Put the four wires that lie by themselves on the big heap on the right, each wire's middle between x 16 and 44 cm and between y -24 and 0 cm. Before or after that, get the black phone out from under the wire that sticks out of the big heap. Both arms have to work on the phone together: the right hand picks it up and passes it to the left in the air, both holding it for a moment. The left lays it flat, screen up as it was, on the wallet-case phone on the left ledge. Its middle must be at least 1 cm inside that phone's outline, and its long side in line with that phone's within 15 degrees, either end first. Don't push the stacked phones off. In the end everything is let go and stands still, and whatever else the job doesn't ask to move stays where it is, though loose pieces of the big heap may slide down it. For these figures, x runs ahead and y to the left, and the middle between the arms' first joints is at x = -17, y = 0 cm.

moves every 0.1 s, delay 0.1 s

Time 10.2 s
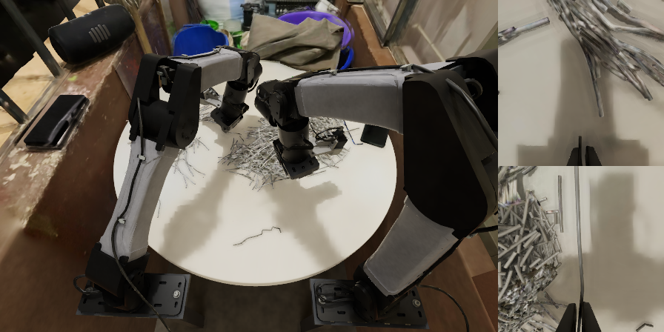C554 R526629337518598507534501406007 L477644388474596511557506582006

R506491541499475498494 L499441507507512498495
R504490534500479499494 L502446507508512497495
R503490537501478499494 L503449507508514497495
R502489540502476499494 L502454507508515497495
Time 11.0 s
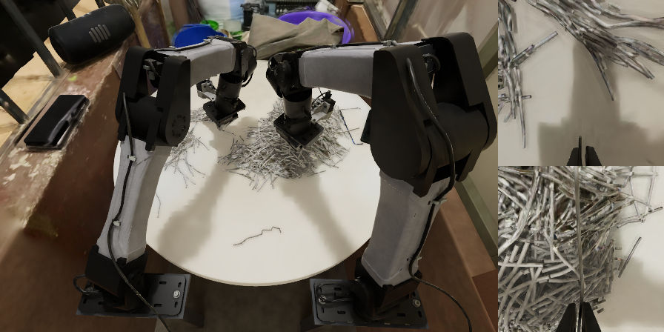C554 R529629356516598510565497424007 L475638385475596509572512568006

R500490540502478501494 L507459516513514495495
R500490542502476501494 L508458518514515495495
R499490537503480502494 L508459518514512495495
R501496529502483501494 L508459518513514495495
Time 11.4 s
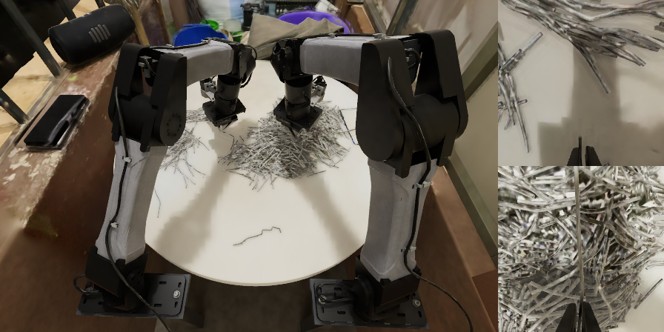C554 R530628370513598515580498440007 L476638384479597512582511556006

R499501524501484501494 L509459518513516494495
R497503522502488501494 L508459517513518494495
R497504517503492501494 L509458517513519494495
R497499512504495502494 L510457519514520494495
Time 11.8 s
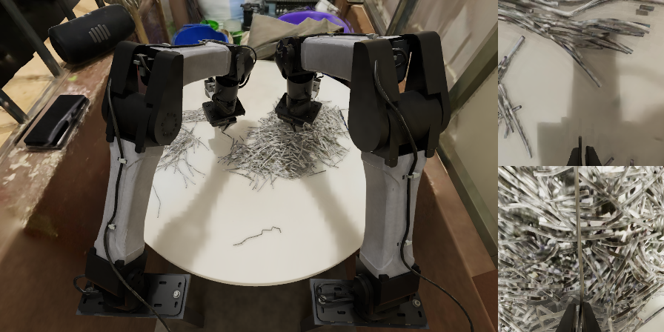C554 R531631374512598514587496452007 L477638384482598513590510542006

R497499512504497502494 L511458519514521494495
R497499511503498502494 L510459519514521494495
R497499510504499502494 L510459519514521494495
R497499511504499502514 L510458519514521494495
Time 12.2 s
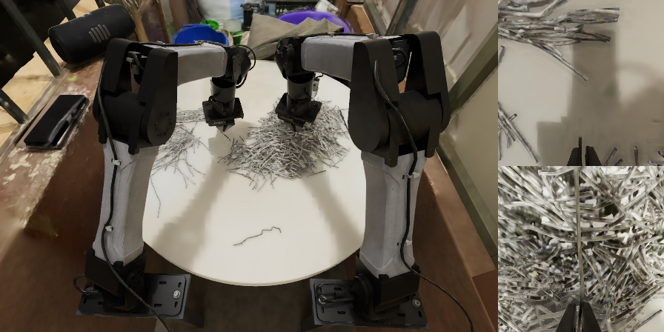C554 R531631374512598514589496454007 L477638383488598515597509523006

R497499510504499502508 L511457519514521493495
R497487509503499502505 L512457519514521493495
R498473506 L512457519514521493495
R498471490502494501500 L512458519514520494495
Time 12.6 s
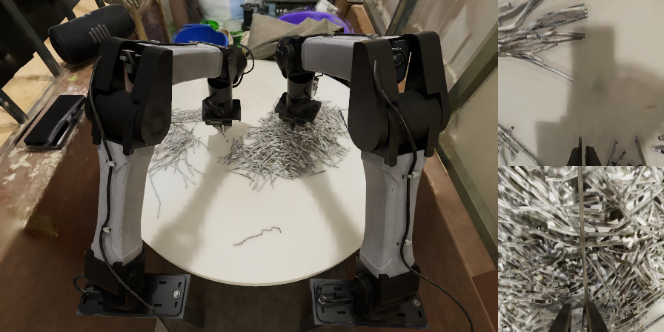C554 R530630376510598516589498455014 L478638383493598516600506504006

R499475471501488500500 L511458518514520494495
R500481463499488500500 L510458518514516494495
R498475464503485501500 L510457518514514494495
R495474467506483502500 L510457519514514493495
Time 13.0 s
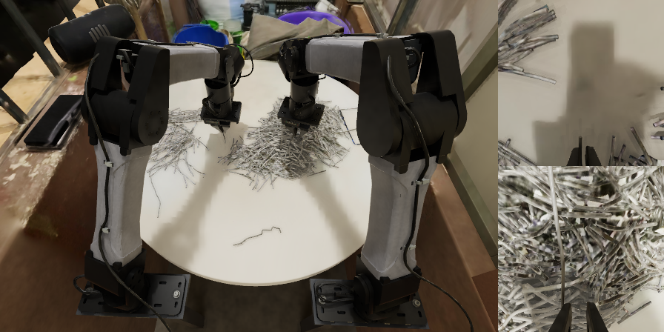C554 R532630369510599512592496461014 L479639383498599516599504488006

R494478464506482502500 L510457518514513493495
R491480463506481502500 L512457517514514493495
R491481465507480503500 L513457517514515494495
R491483466507481502500 L515457517514514494495
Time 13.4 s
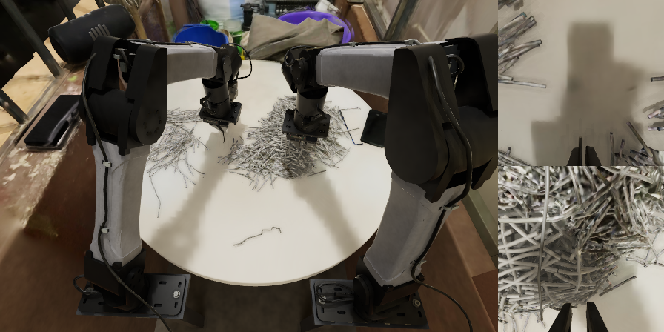C554 R532628355507599513597496478014 L480639383502599515596502474006

R492483465507480503500 L518457516514514494495
R491484465507480503500 L521457515514515493495
R492486466506481503500 L523457515514514493495
R492486466505481502500 L534456513514512493495
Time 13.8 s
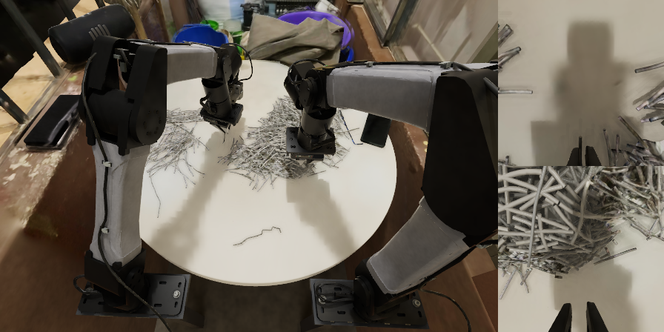C554 R532627342503599515600497496014 L481639382506599514592500462006

R493487467505481502500 L546456510514511493495
R493489465505481502500 L558456508514511493495
R494489474505486503500 L551456510514509493495
R494490473504486503500 L548460509512506493495
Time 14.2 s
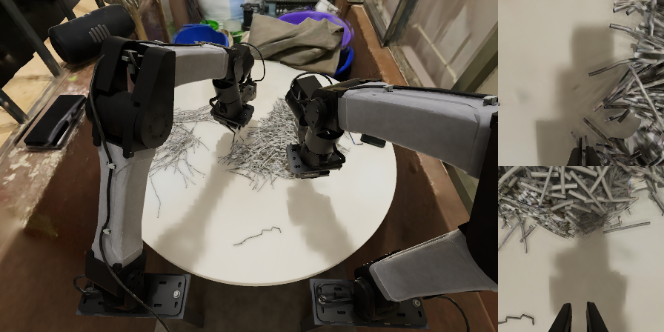C554 R531626331500599516599498513014 L491636381509598516587500451006

R495491470503485502500 L546466507510504494495
R495492462503483502500 L551468505509503494495
R496492470503486502500 L543473504508501495495
R496493472502486502500 L544475500506501496495
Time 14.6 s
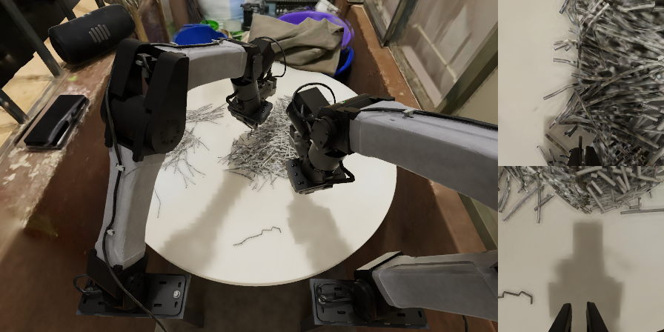C554 R530625324496598518597499525014 L502633381513597519584500446006

R496495471500485501500 L543475500506500496495
R496497466499483500500 L548473502507500496495
R497495472500487500500 L538473502507500497495
R496496474500484500500 L535478501507500497495
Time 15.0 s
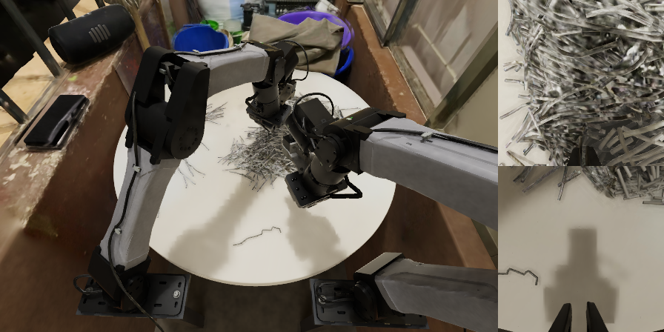C554 R528625316492598519591499541014 L516634377515597518581498441006

R493498475499480500500 L531483501507499497495
R495498479499483500500 L524484504506498497495
R492498482499481501500 L521489504506498497495
R490498486500479501500 L516494503505499497495
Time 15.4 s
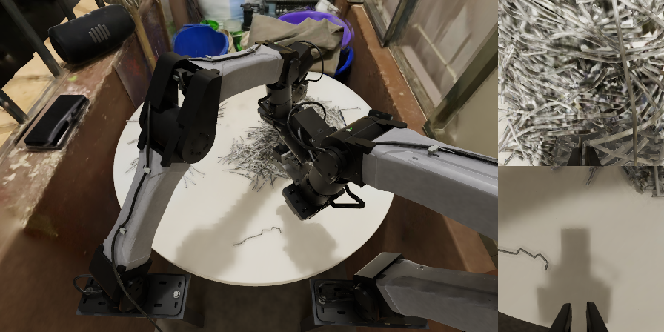C554 R526625312490598517584499555014 L522633377514597520580500441006

R486499486500475501506 L514494503504499497495
R484500487500473501506 L513494502504499497495
R488500490500480501500 L513494501504499497495
R489500491499481501500 L513494501504499497495
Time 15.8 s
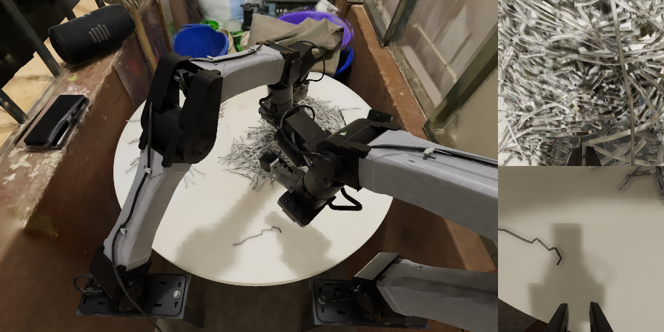C554 R522626309487598514569499572019 L522633377514597520581500441006

R488499493500482502500 L513494502504499497495
R487499494501481502500 L513494501504499497495
R488497496501486503500 L513494502504499497495
R488496498502487503500 L513494502503500497514
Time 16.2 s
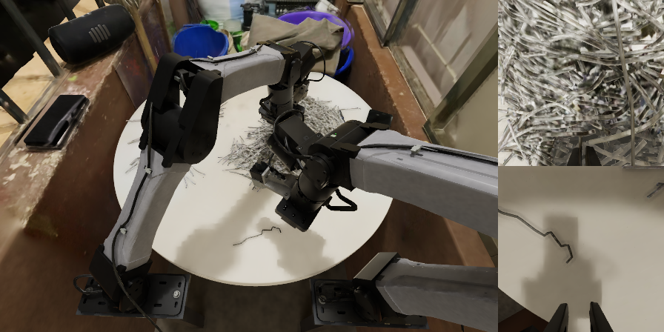C554 R520627307487599509557500582020 L522633377513597520581501442006

R487495498502487504500 L513494502503500496509
R485495498502485504500 L513494501503500496506
R484494499502485504500 L514495499502501496500
R486494500502489504500 L512496499501501496500
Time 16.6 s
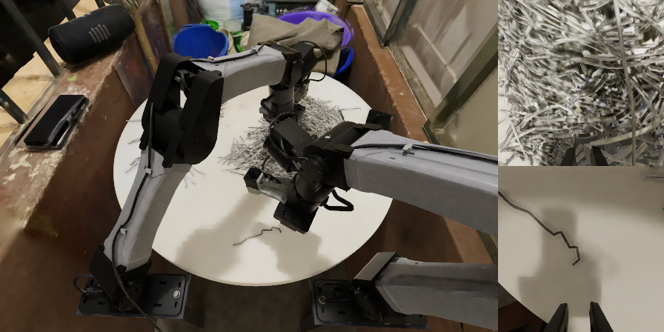C554 R519628306486599506547501588020 L522632378513597522582503443015

R488491502503493504500 L511496500501501496500
R489490503503496505500 L511496500501502496500
R490489503503497505500 L509496500501502497500
R490489503503498505500 L501496502
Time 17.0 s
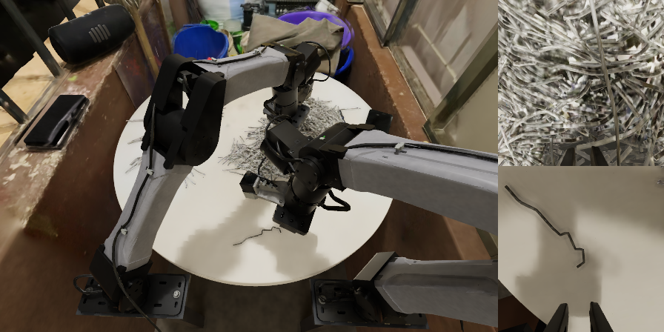C554 R518629305486599505541501591020 L526632377516596523581501441014

R491489503503498505500 L494497504
R492491503503499504500 L493497504
R495493502503499503500 L494497504
R497494501502500503500 L495497502
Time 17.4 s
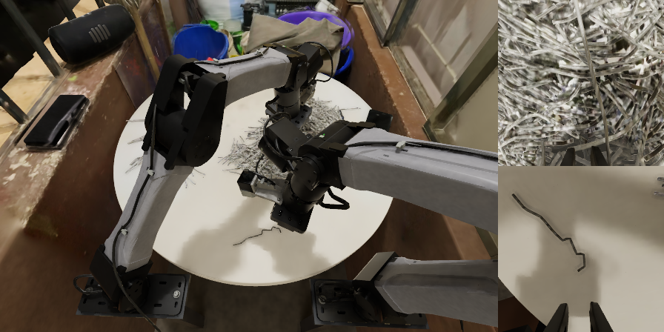C554 R516628306484599506540501592020 L527632376517596523580500441014

R498496501 L496497502
R499498501 L496497502
L496497502
L497497502
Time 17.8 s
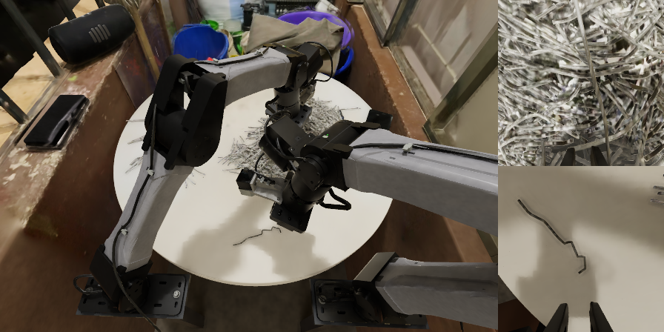C554 R515626306481598507539501592020 L527632377517596523580500441014

L498497502
L499497502
L500497501
L500497501
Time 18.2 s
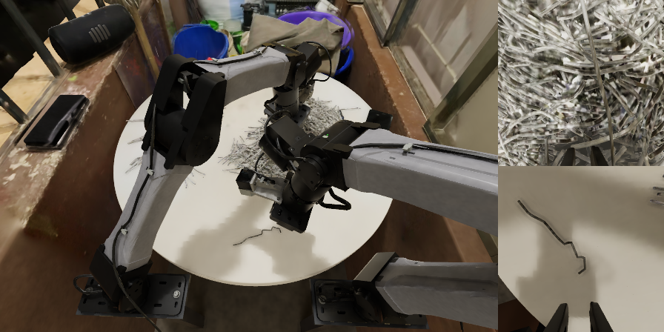C554 R515626306481598507539501592020 L526632377516596522581500441014

L500497501
L500497501
L500497501
L500497501
L500497501
L500498501
L500498501
L501498501
L501498500
R495501498500492499506 L500486500
R490502497500484499506 L499475499
R486503497500479499506 L486475493501494499500
R484505496499476499500 L471483485500490500500
